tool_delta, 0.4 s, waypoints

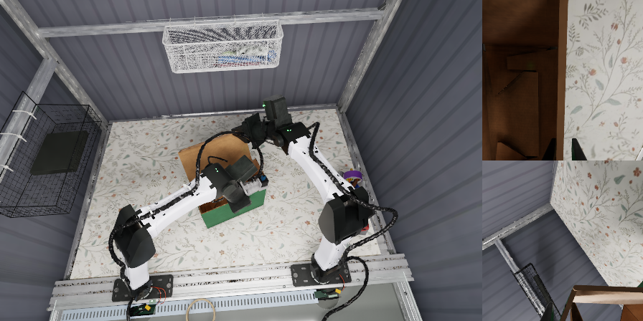R -29 684 516, -80 49 35, 24 79 -57, 13. L -5 829 320, 28 96 7, 41 -5 -91, 13. Camera 962, -1 86 51, 100 1 0

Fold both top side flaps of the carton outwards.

R488512444490506497499 L495487421504507504499
